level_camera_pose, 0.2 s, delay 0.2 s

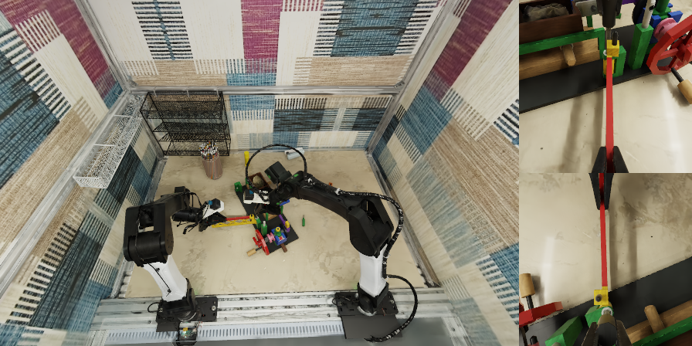R -7 766 425, -61 79 -5, -9 -1 100, 14. L -151 808 407, 85 51 10, 11 0 -99, 6. Camera 889, 0 78 63, 100 0 0
R498691356439579495491499600014 L462702352585551510511500401006

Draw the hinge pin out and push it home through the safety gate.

R498693356439579495491499600000 L462702352585551510511501401000
